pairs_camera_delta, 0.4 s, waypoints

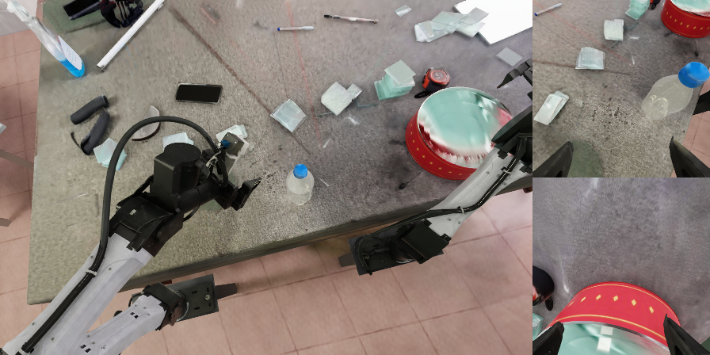R 655 -209 727, 1 15 99, 57 81 -13, 88. L -54 -16 611, 60 -32 73, 71 63 -31, 84. Camera 776, -9 -34 -94

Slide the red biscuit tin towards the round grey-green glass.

R: position x=+12 y=+20 z=-13 rotation rx=+0.0 ry=+1.8 rz=+11.0 grip=+1 | L: position x=+32 y=+18 z=-25 rotation rx=+2.5 ry=+0.8 rz=-1.7 grip=-1
